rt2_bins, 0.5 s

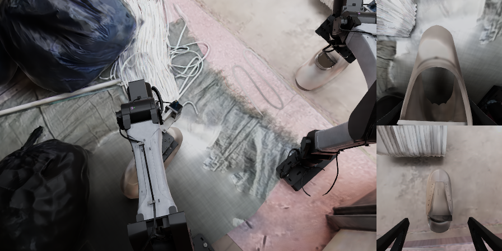R 200 -530 165, 0 -58 -82, -100 0 0, 94. L 297 108 142, -2 0 -100, -97 -26 2, 74. Camera 88 157 933, 24 -19 -95, -62 -78 0

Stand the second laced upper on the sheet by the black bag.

0 128 128 128 128 128 128 0 141 155 127 129 128 202 69
